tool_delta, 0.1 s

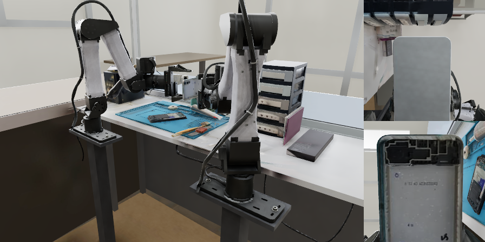R 62 203 948, -38 3 93, 2 100 -2, 75. L 27 200 1002, 92 -2 -38, -2 -100 1, 91. Camera 380, 0 33 94, 100 0 0

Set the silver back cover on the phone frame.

R499500500500500500495 L500498503500501500501
